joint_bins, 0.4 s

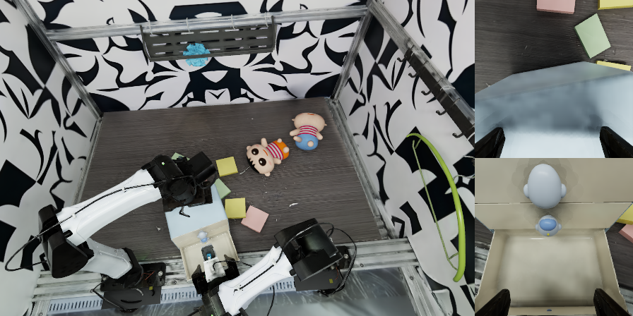R joints 113 110 73 -61 51 101, -1 39 86, 74 21 -63, 27 -96 -1, 75. L joints -57 84 77 -77 -10 -62, 172 94 176, 21 -1 -98, 10 -100 3, 88. Camera -170 -38 909, 55 -3 -83, -8 -100 -2

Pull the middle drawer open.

112 128 116 160 142 103 221 128 128 128 128 128 128 255
